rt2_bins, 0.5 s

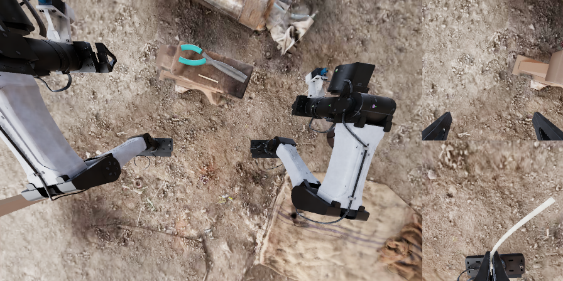R 170 -314 190, 24 3 -97, -8 -100 -5, 5. L 272 350 304, 45 1 -89, 2 -100 0, 94. Camera 47 7 718, -3 0 -100, 2 -100 0

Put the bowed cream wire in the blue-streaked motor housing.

0 115 75 121 116 121 82 255 128 128 128 128 128 128 0
